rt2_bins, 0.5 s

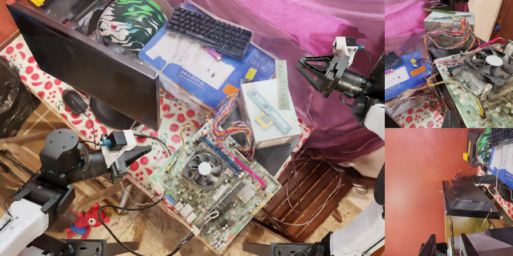R 455 -270 490, 47 88 -10, -7 -7 -99, 26. L 236 98 482, 36 -88 -32, -92 -38 1, 0. Camera 55 -10 1207, 31 1 -95, 2 -100 0

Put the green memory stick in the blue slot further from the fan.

0 128 128 128 129 127 129 185 128 128 128 128 128 128 255
